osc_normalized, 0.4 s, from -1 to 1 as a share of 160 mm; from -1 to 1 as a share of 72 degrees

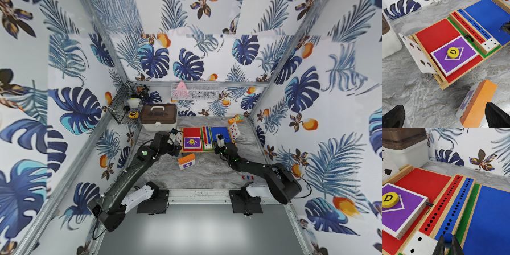R 341 -120 151, 83 45 -32, 47 -88 -2, 9. L 247 161 270, 63 -37 -68, -50 -86 0, 89. Camera -122 62 899, 63 0 -78, 0 -100 1

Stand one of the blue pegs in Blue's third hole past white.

[0.072, 0.034, -0.339, -0.029, 0.058, -0.002, 1.00, 0.000, 0.000, 0.000, 0.000, 0.000, 0.000, -0.96]
